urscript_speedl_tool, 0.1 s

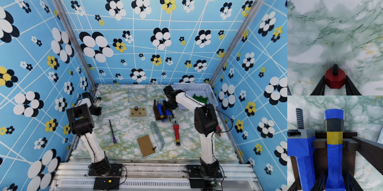R 197 834 550, -3 98 21, 99 0 15, 39. L -379 874 530, 6 97 24, 98 -1 -20, 29. Camera 896, 0 77 64, 100 0 0

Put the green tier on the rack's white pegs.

speedl(in_tool([-0.017, 0.111, -0.095, -0.04, 0.23, 0.18]), a=5) # right
rq_move(151) # right
speedl(in_tool([0.009, 0.001, -0.029, 0.00, 0.00, 0.00]), a=5) # left
rq_move(255) # left
